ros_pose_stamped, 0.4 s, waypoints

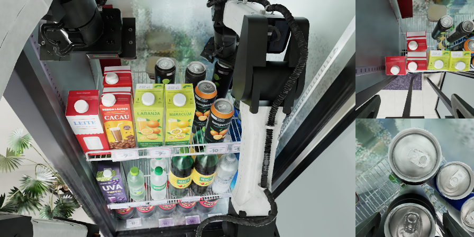R 502 -230 146, 30 -26 -92, -64 -77 1, 85. L 274 101 370, 50 -1 -87, -1 -100 1, 94. Camera -97 17 654, 61 -11 -79, -10 -99 6
right_pose: {position: {x: 0.5017, y: -0.2296, z: 0.1456}, orientation: {x: 0.921, y: -0.330, z: 0.190, w: 0.074}}
right_gripper: {position: 0.0848}
left_pose: {position: {x: 0.2740, y: 0.1007, z: 0.3699}, orientation: {x: 0.966, y: -0.006, z: 0.257, w: 0.005}}
left_gripper: {position: 0.0940}

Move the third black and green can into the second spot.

right_pose: {position: {x: 0.5034, y: -0.2299, z: 0.1505}, orientation: {x: 0.920, y: -0.331, z: 0.196, w: 0.074}}
right_gripper: {position: 0.0457}
left_pose: {position: {x: 0.2739, y: 0.1008, z: 0.3699}, orientation: {x: 0.966, y: -0.007, z: 0.257, w: 0.004}}
